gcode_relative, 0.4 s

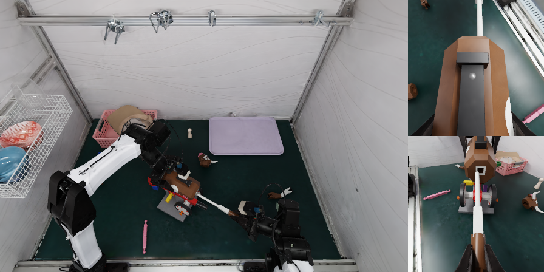R 151 -170 154, 45 83 -33, 89 -46 5, 16. L 264 36 189, -22 -52 -82, -89 46 -5, 68. Camera -125 -61 900, 65 -1 -76, -1 -100 0

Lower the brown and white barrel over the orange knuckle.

T1 G91 G1 X-0.4 Y-0.1 Z-0.8 A0.1 B0.0 C-0.3 S0.0
T2 G91 G1 X0.3 Y0.2 Z-0.1 A0.0 B0.0 C0.0 S26.8
